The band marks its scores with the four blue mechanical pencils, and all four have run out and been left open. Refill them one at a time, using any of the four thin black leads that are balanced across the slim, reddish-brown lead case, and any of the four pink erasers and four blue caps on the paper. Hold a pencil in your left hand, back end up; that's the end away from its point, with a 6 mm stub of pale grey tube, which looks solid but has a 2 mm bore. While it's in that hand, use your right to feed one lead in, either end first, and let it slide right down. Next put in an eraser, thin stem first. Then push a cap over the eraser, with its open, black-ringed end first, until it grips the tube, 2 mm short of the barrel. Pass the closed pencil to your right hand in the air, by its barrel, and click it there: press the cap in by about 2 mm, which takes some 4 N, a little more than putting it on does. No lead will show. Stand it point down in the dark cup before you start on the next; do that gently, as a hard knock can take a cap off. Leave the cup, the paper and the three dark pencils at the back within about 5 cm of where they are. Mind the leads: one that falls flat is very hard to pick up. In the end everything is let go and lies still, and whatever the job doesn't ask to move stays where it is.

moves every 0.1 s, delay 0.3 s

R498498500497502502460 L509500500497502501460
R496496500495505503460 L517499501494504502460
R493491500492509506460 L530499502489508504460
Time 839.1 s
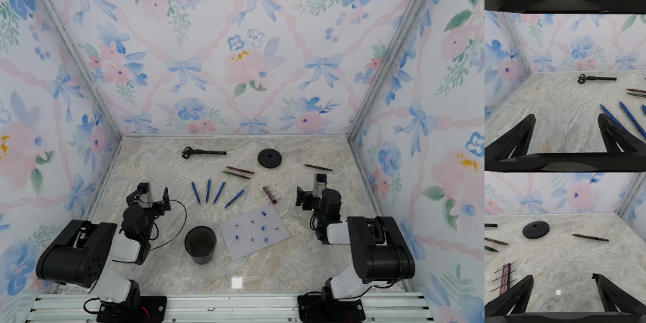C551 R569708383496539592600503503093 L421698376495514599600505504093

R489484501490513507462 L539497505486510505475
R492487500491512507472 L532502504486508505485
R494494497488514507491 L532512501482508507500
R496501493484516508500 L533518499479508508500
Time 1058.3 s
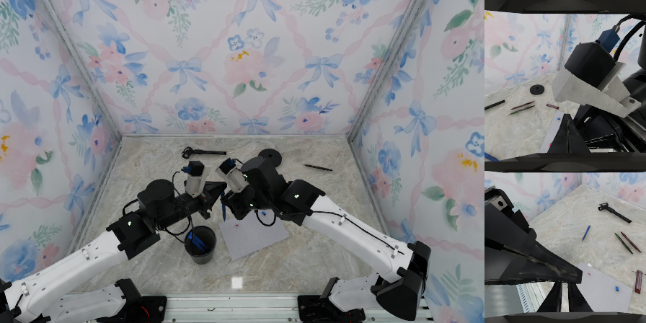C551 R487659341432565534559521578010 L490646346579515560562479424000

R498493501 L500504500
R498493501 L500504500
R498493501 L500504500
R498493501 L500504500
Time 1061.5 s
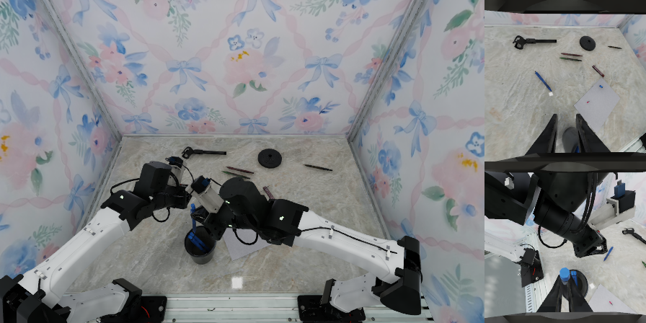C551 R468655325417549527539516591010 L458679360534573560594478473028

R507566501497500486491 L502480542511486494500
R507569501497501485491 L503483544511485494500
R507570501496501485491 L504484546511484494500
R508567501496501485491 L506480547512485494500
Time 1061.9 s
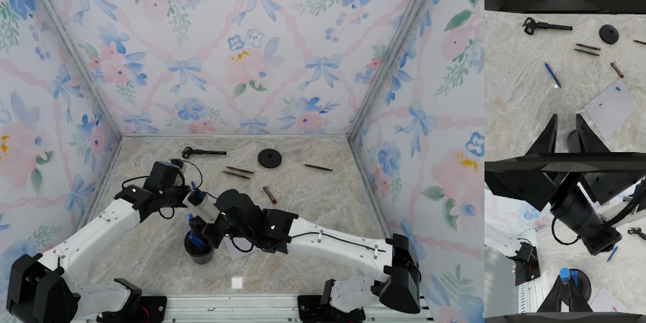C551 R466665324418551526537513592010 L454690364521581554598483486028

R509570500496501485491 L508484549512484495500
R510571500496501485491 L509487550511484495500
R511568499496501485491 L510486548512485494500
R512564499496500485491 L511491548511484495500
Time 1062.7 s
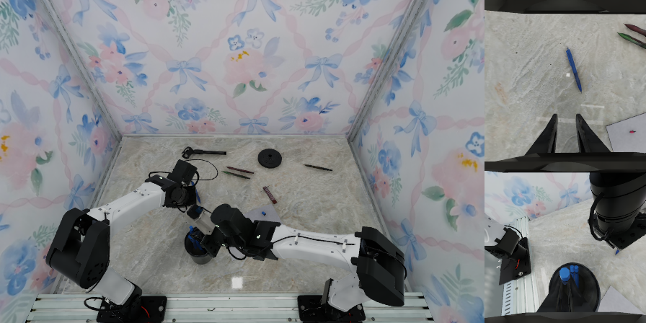C551 R464684325420554525537512592010 L450709371496591540599498513028

R516541497496501486491 L519491545512487495500
R517541497496501486491 L519490544513489495500
R518543497496501485491 L518485541514491494500
R518543496495501485491 L518483539515492493500
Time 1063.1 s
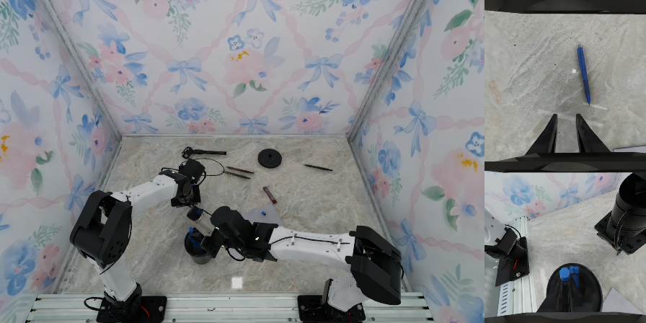C551 R463686326419553525537512592010 L450717374487594532597505524028

R517539497496501486491 L519482539515493493500
R514529497496501488491 L520483540515493493500
R511517498498501492491 L521484540515494493500
R507509499499501495491 L520485539515494493500
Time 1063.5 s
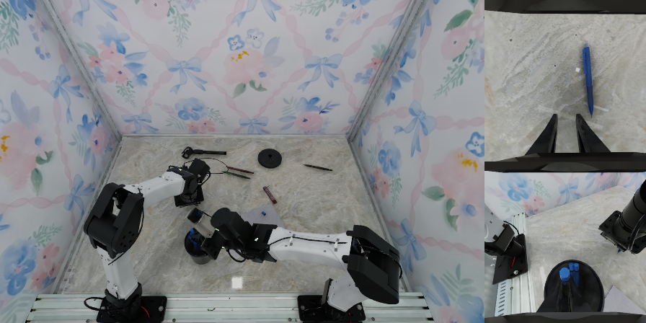C551 R466693325423560524538512592010 L450721376482594528595509530028

R504505500 L520485538515494493500
R502502500 L520484538515495493500
L520482538516496493500
L520479537516497492500
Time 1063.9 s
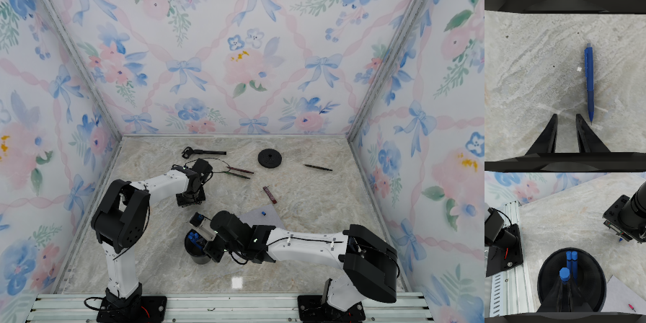C551 R468696325427564524539511591010 L450723376480594526594511533028

L519478537517497492500
L520478537517497492500
L520478537517497492500
L520478537517498492500
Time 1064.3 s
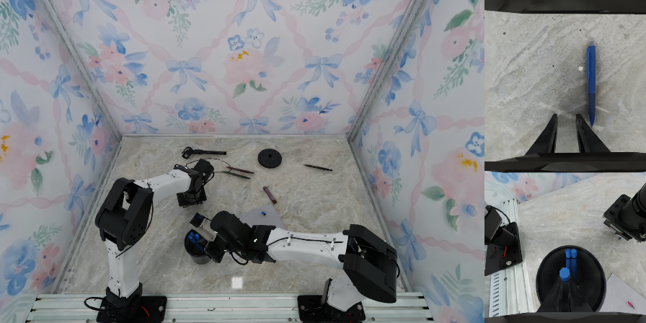C551 R468696325428565524540510591010 L450724377479595524593512534028

L518480534516498492500
L513486527513499494500
L509491519509499495500
L507493514507500496500
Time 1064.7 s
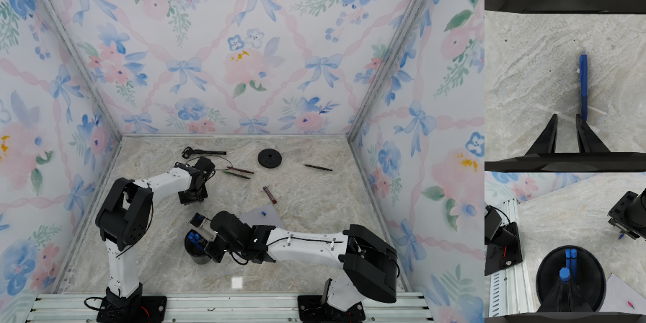C551 R468696325428565524540510591010 L453721381481593530593508536028

L505495510505500497500
L503496506503500498500
L502497503
L501498501
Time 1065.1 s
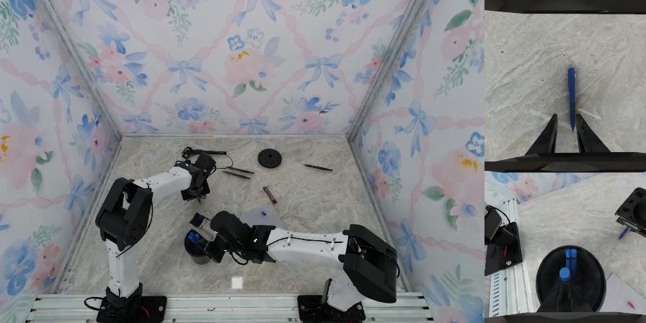C551 R468696325428565524540510591010 L455720385483592536593502537028

hold
hold
hold
hold
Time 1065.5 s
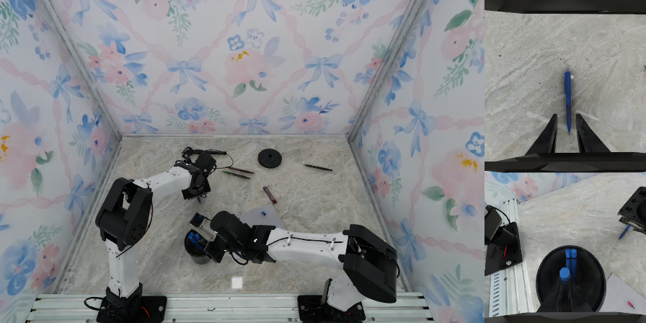C551 R468696325428565524540510591010 L455719386484591538593501537028

R497501501499499498491
R495503502497499496491
R492505503496499493491
R491505503496499492491
R494505501496498492491
R497506500496498493491
R500505499497498494491
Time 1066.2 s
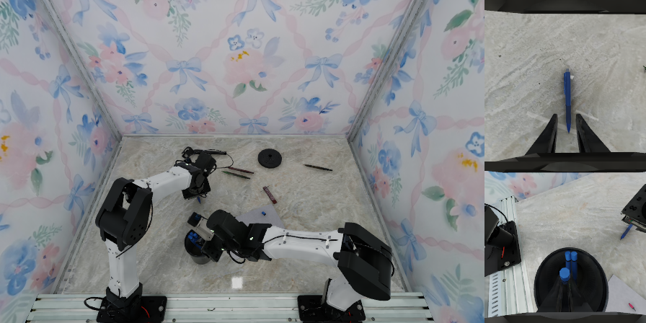C551 R466697326430568523540510591010 L455719386484591538593501537028

R501503498498499496491
R501501498498499497514
R500500499498499498510
R500499500499499499507
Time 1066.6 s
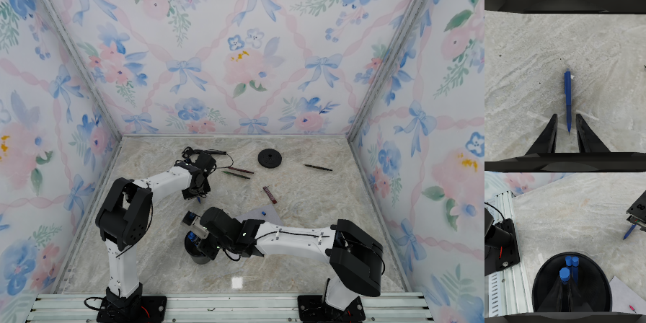C551 R465699326433572521540510591010 L455719386484591537593501537028

hold
hold
hold
hold
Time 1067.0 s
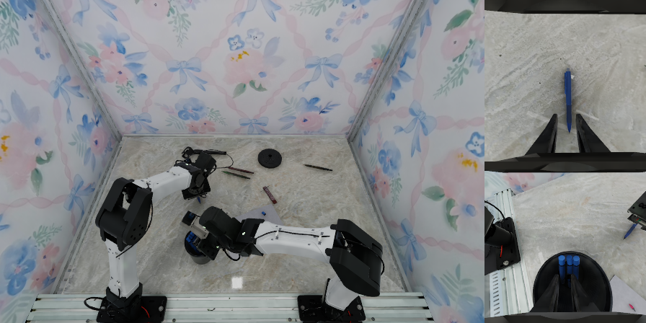C551 R465699326434572520539510591019 L455719386484591537593501537028

hold
hold
R505492500
R510484499
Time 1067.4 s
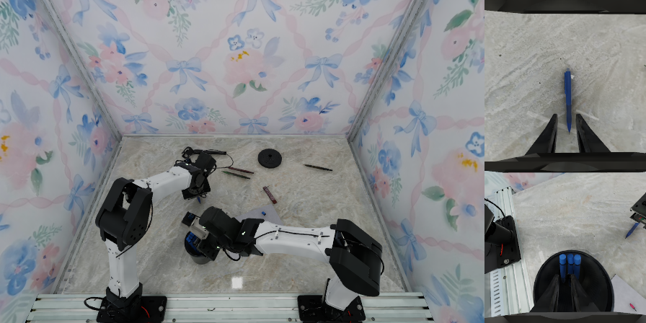C551 R465699325434573519538511592019 L455719386484591537593501537028

R523473504
R535460510
R540460518502498500500
R540470521502495497500
R533485515501492495500
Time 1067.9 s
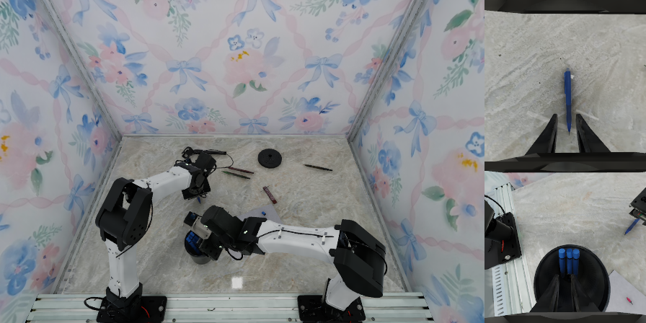C551 R470695326435574519539511591019 L455719386484591537593501537028

R533498515500488491500
R534501515501483489500
R529499516502483490500
R529506517502481488500
